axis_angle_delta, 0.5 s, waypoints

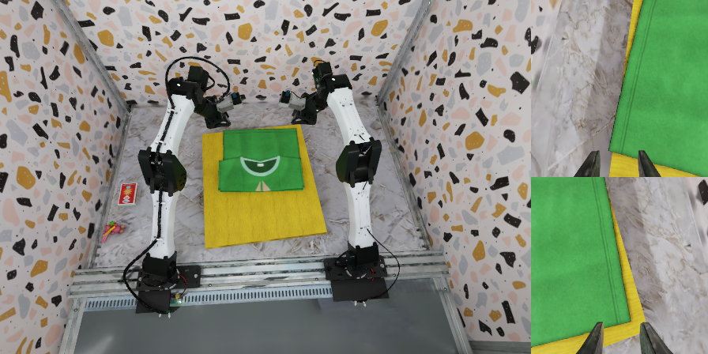R 512 -143 168, 22 51 -83, 97 -21 13, 30. L 514 107 170, 24 -50 -83, -96 -23 -14, 31. Camera -172 8 960, 49 -3 -87, -6 -100 1

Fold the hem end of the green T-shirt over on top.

right position: 0.9 -0.5 -1.8; rotation: -0.84 0.01 -0.54 2.5; gripper: 3.0
left position: 0.9 0.4 -1.8; rotation: 0.82 0.10 0.57 2.3; gripper: 3.1
